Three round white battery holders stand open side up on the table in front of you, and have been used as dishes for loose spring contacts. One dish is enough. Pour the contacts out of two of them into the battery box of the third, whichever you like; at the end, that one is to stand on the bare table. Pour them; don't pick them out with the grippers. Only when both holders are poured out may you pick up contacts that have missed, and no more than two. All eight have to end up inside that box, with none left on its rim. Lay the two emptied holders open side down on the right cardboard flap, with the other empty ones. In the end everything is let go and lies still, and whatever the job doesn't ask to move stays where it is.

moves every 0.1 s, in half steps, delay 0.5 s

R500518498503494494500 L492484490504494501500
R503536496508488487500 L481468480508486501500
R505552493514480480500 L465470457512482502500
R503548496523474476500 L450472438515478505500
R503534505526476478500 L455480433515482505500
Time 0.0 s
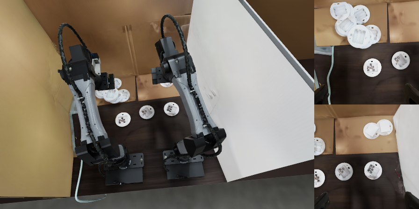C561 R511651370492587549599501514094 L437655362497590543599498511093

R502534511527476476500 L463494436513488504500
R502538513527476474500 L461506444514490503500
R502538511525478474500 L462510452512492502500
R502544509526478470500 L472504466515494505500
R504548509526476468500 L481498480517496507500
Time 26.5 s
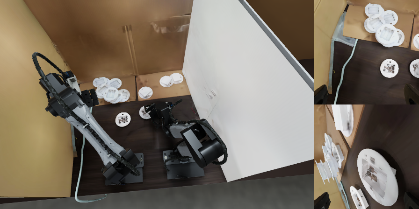C561 R486721359443557559542582461092 L420654343480582553593500536093

R496498509
R497498508
R497500508
R497498508
R497498506
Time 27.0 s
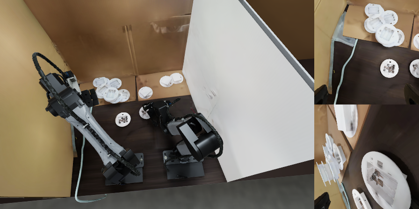C561 R483721362443557559541582461092 L420654343480582553593500536093

hold
hold
hold
hold
R500502500498500500460
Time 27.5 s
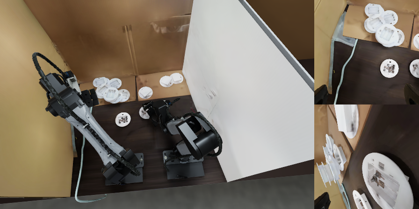C561 R483721362443557560541582461092 L420654343480582553593500536093

R500500500500500500460
R500500500500500500460
R500500500500500500460
R500500500500500500460
R500500500500500500476
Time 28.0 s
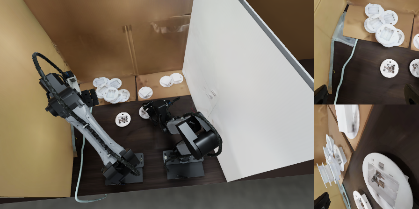C561 R483721363444557559542582460074 L420654343480582553593500536093

R500500500500500500494
R505510495
R505508495
R505508495
R505494495
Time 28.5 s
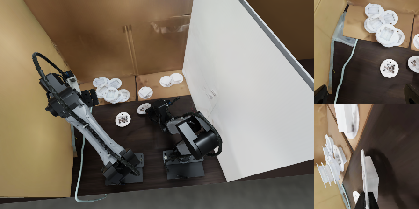C561 R483721363443557560541582461004 L420654343480582553593500536093

R505480495
R501466494503486492499
R494452497513474486499
R484446499520462481499
R478446496524454480499
R473454493524450478499
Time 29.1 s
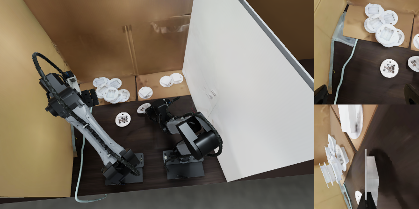C561 R483720362444557559542582460002 L420654343480582553593500536093

R469456490526448478499
R461456489528448481499
R457456490532448483499
R453460489532448483499
R449464489532446483499
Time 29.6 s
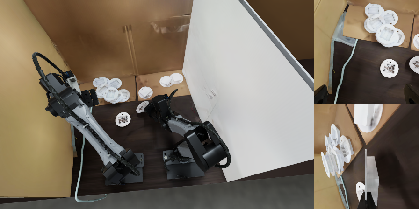C561 R482713362440559554554580473002 L420654343480582553593500536093

R449468489531446485499
R449470489533448486499
R451474489535448488499
R451476491534448490499
R464478495527460495499
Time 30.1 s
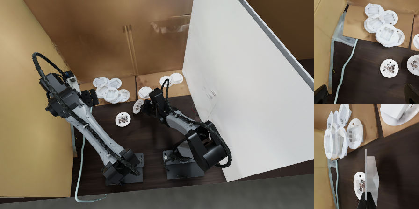C561 R476707362434561543569572504002 L420654343480582553593500536093

R466480498527460497499
R466480496527460497499
R468480496525464498499
R470482497526462501499
R472486497526462501499
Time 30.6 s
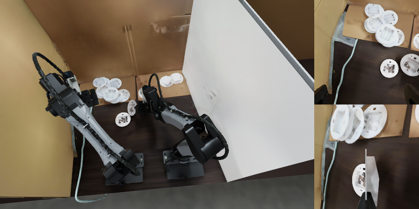C561 R469706361430563532571562533002 L420654343480582553593500536093

R472488499526462501499
R475486502526464501499
R477484504526464503499
R481482505521472506499
R483480505515480507499
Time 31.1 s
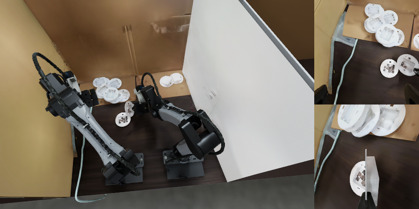C561 R466707360428564526567555550002 L420654343480582553593500536093

R485478503511486508499
R487476506509490508499
R486476508509492508499
R486476508506494509499
R489480506505494507499
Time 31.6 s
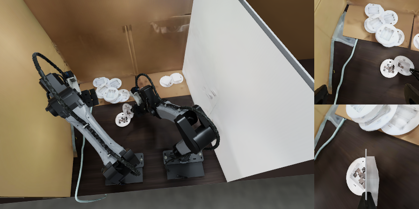C561 R464709360426565518558547567002 L420654343480582553593500536093

R493486505505496507499
R495492505
R497496504
hold
hold
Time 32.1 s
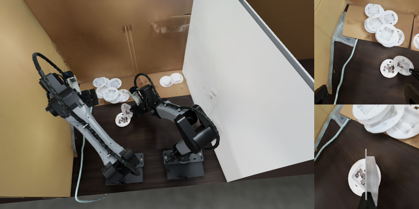C561 R462707360425563517555546569002 L420654343480582553593500536093

hold
R502504498
R502504498
R502504498
R502504498
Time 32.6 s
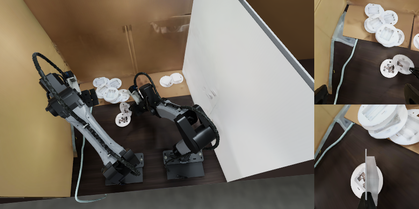C561 R461705361422561517552546571002 L420654343480582553593500536093

R502504498
R502504498
R500504498503496492499
R498504498510492488499
R494508497520482481499
R489506502529476477499
R484508499535468476499
R486512497537466474499
R489514494539464475499
R489512494541464477499
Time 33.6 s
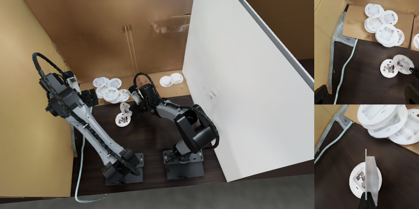C561 R462706361424562517552544573002 L420654343480582553593500536093

R489504496540462481499
R489500496542462483499
R489496496543462486499
R489496494543460486499
R489496494543460490499
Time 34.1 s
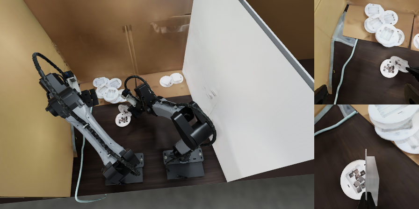C561 R458708360429569516538519590002 L420654343480582553593500536093

R489496494544460492499
R489498492546462494499
R492502488545462496499
R497506485547462497499
R496500487549462501499
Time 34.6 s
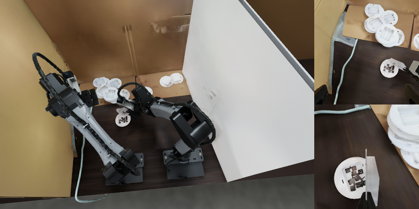C561 R457708359431570515518497598002 L420654343480582553593500536093

R497494485550462503499
R497494483548464505499
R497492481547464509499
R497492481549466511499
R497490483550466515499
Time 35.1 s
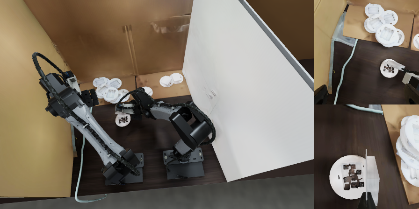C561 R455709358428568517493469595002 L420654343480582553593500536093

R499488486550468517499
R498482487550472517499
R497476493549476519499
R511448516546492513499
R528422538544508506499
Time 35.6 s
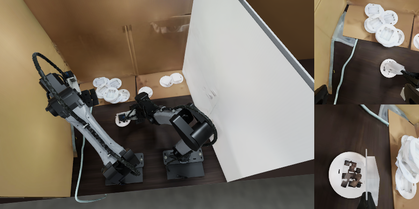C561 R455710355423561519477446581002 L420654343480582553593500536093

R540422558536516503499
R551446568527518497499
R555480575516518489499
R538494550508510489499
R532496549508506491499
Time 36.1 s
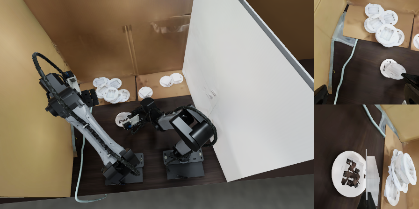C561 R458706354416549525473423558002 L420654343480582553593500536093

R531500554508506491499
R536502568510506492499
R527496554509504496499
R521496553509502496499
R519494560511502496499
